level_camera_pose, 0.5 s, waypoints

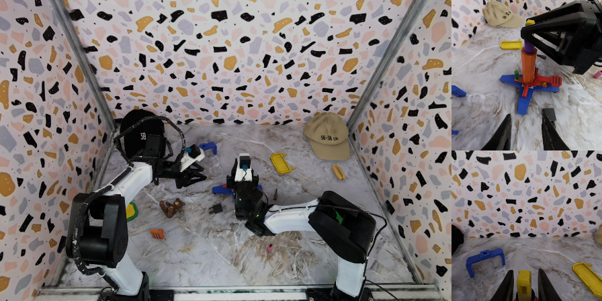R 68 671 525, -3 -1 100, 100 0 3, 25. L -66 701 497, 84 48 24, 28 -3 -96, 32. Camera 867, 2 76 65, 100 -3 0
R517668381497499600600500503025 L484675374584548524528497404032

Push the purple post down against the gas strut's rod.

R517664371489507599599495511024 L493665382578561514518499402027
